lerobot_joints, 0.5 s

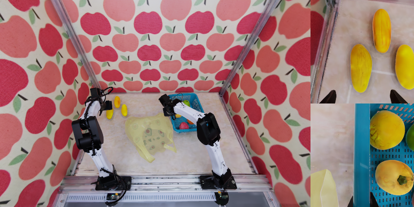R joints 35 130 109 -49 22 22, 462 -62 86, 47 -14 -87, 9 -98 20, 14. L joints 17 111 89 -34 4 6, 484 435 136, 54 9 -84, 16 -99 0, 74. Camera -115 58 891, 64 0 -77, -1 -100 -1
{"right_j1.pos": 34.7, "right_j2.pos": 129.6, "right_j3.pos": 108.8, "right_j4.pos": -49.3, "right_j5.pos": 22.0, "right_j6.pos": 22.5, "right_grip.pos": 15, "left_j1.pos": 16.6, "left_j2.pos": 111.4, "left_j3.pos": 89.5, "left_j4.pos": -34.5, "left_j5.pos": 4.0, "left_j6.pos": 5.6, "left_grip.pos": 79}

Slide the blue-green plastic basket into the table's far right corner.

{"right_j1.pos": 22.7, "right_j2.pos": 123.7, "right_j3.pos": 99.0, "right_j4.pos": -40.5, "right_j5.pos": 16.4, "right_j6.pos": 10.1, "right_grip.pos": 0, "left_j1.pos": 16.7, "left_j2.pos": 111.6, "left_j3.pos": 89.5, "left_j4.pos": -34.8, "left_j5.pos": 4.2, "left_j6.pos": 5.6, "left_grip.pos": 79}
